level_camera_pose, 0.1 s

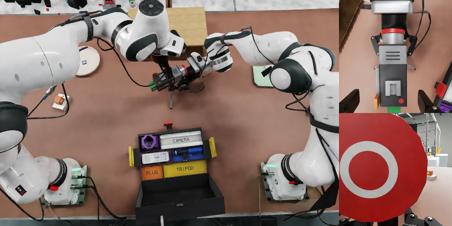R -10 937 474, -87 7 -48, -48 0 88, 45. L -30 778 468, 7 100 4, 47 0 -88, 90. Camera 1048, 0 94 33, 100 0 0
R498734368413507452452500588045 L493695367507600504547500412090

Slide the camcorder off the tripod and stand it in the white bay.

R498734368413507452452500588005
